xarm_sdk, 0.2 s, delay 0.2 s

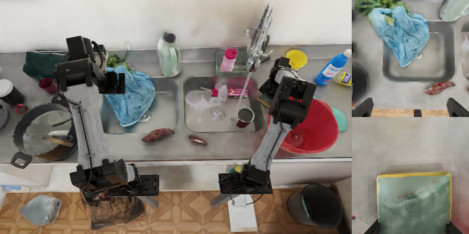R 420 -427 149, 17 -25 -95, -78 -63 3, 65. L 280 278 457, 50 1 -87, 0 -100 -1, 95. Camera -152 44 1037, 47 1 -89, -2 -100 -2
right.set_servo_cartesian([419.7, -427.3, 149.4, 178.5, -17.6, -50.6])
right.set_gripper_position(582)
left.set_servo_cartesian([279.8, 277.6, 457.0, -179.3, -29.8, -0.1])
left.set_gripper_position(850)

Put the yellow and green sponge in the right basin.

right.set_servo_cartesian([445.6, -427.5, 190.9, 184.7, -24.2, -51.9])
right.set_gripper_position(517)
